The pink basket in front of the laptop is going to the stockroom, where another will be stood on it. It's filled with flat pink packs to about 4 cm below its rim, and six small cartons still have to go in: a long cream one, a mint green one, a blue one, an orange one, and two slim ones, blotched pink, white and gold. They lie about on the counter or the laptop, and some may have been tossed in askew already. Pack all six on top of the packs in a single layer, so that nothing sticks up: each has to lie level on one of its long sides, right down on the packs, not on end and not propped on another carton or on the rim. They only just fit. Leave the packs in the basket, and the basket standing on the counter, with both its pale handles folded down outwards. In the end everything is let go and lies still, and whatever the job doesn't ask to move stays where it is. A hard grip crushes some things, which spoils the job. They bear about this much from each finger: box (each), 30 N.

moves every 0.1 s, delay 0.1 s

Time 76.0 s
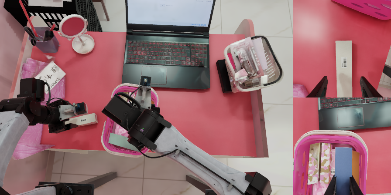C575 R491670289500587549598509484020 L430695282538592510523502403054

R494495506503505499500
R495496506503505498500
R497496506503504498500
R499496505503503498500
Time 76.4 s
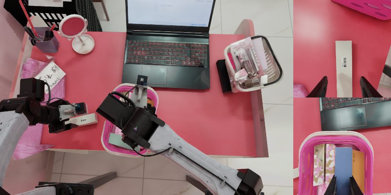C575 R489670290501587549598510482020 L430695282538592510523502403054

R502496505503503498500
R502494505503502498500
R502494506503502498500
R502495506503502498500
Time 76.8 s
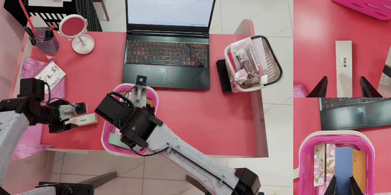C575 R488670290501587549598509481020 L430695282538592510523502403054

R502496505503502498500
R502499503
R501499501
hold
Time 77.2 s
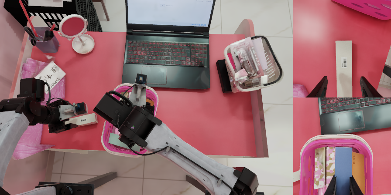C575 R489669291504586551598508479020 L430695282538592510523502403054

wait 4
R500503500
R500506499499500499500
R499509499499500498500
R499512499499500497500
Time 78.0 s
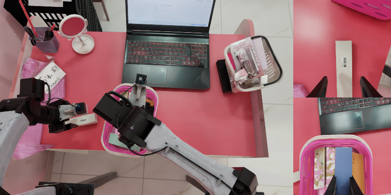C575 R489669291504586551598508479020 L430695282538592510523502403054

R500513499
R500512499
R501512500
R502514500
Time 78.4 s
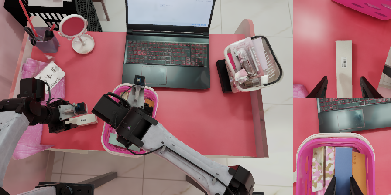C575 R488672291506586551598506479020 L430695282538592510523502403054

R502516499
R501512500
R500510500
R499509501
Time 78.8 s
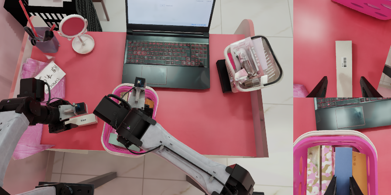C575 R488675291506586550598505479020 L430695282538592510523502403054

R500512500
R500513500
R500514500
R499514500
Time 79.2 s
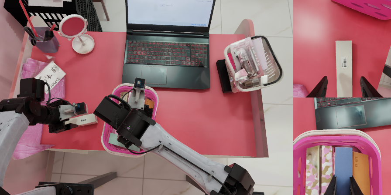C575 R488677291506586550598505479020 L430695282538592510523502403054

R500512500
R501510503
R501509505
R502509505
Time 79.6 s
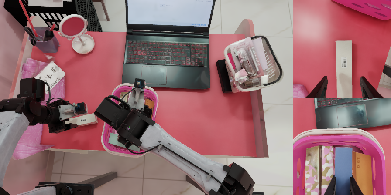C575 R488678291506586551598506479020 L430695282538592510523502403054

R502509505
R503507504
R503505503
R503505503
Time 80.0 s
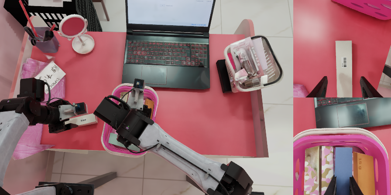C575 R487679291506586551598506479020 L430695282538592510523502403054

R503505503
R503505502
R503504501
R503503501
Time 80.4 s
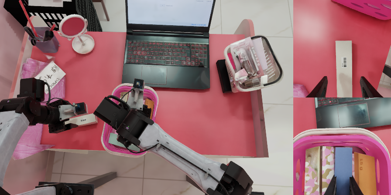C575 R487680291506586551598506480020 L430695282538592510523502403054

R502501501
hold
hold
hold
